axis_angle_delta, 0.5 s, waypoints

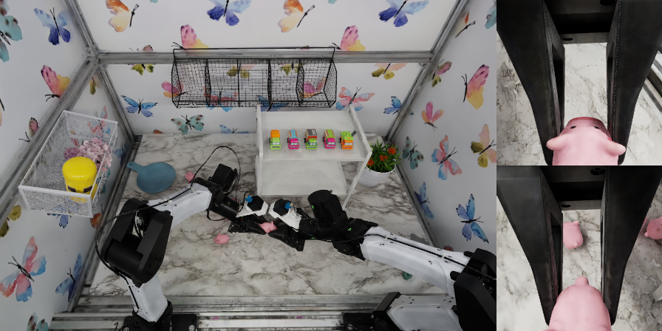R 226 -13 150, 25 80 -55, 94 -33 -5, 24. L 237 16 145, -30 -86 -42, -94 34 0, 22. Camera -126 68 872, 63 -1 -77, -1 -100 1

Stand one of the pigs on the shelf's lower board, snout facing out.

right position: 0.0 0.0 0.2; rotation: 0.61 -0.75 0.25 0.5; gripper: 1.8
left position: 0.0 0.0 0.0; rotation: 0.63 0.23 0.74 0.7; gripper: 4.0
